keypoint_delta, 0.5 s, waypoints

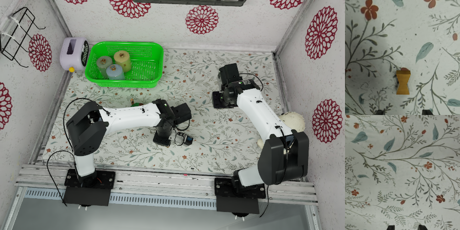R 201 761 472, -5 92 38, 100 1 10, 22. L -30 848 338, 0 100 0, -30 0 -95, 36. Camera 912, 0 88 48, 100 0 0

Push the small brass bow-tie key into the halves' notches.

R500500500500500500500500500 L497547499502500504500500495
